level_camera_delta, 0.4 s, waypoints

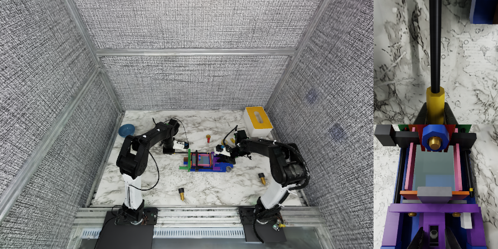R 183 845 431, -73 68 1, 2 0 100, 22. L -108 848 481, 1 100 3, 1 3 -100, 16. Camera 897, -1 77 64, 100 1 0

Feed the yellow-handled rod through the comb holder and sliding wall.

R494500500501498500478 L501502498498501499484
